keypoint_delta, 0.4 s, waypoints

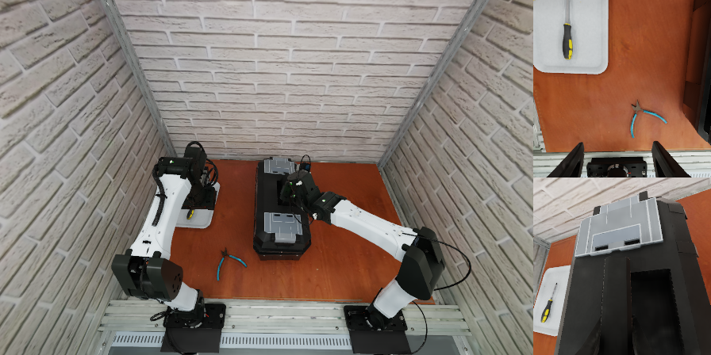R 91 652 494, -27 58 76, 91 42 0, 22. L -206 633 394, 0 99 17, 100 0 -1, 59. Camera 884, 1 77 64, 100 -2 0

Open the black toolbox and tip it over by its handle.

R515432499492448517445438521 L500500500495500500504500500
